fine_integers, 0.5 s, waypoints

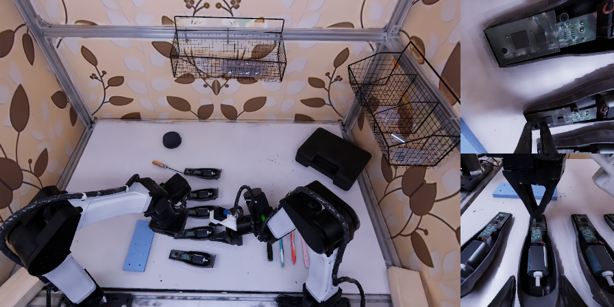R 217 -12 30, -2 91 -41, 100 2 -1, 41. L 212 108 29, 0 -11 -99, -24 -96 11, 5. Camera -146 -72 862, 64 1 -77, 1 -100 0
21715,-1217,3012,-14979,-15235,-9594,4082,21154,10757,2928,30069,-3672,150,525

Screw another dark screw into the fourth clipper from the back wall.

21716,-1217,3013,-14968,-15232,-9580,3570,21138,10636,2692,24914,-17631,909,0
